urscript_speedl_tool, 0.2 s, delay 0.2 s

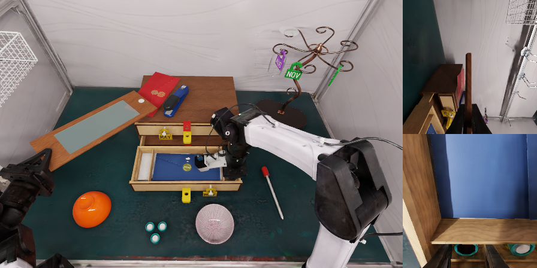R 114 624 322, 0 100 0, -2 0 100, 37. L -368 467 284, 7 7 100, 5 -100 6, 6. Camera 688, 3 79 61, 100 -3 0

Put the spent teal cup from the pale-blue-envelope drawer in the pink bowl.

speedl(in_tool([0.003, -0.001, 0.002, 0.00, 0.00, 0.00]), a=5) # right
rq_move(200) # right
speedl(in_tool([0.000, 0.000, 0.000, 0.00, 0.00, 0.00]), a=5) # left
rq_move(255) # left
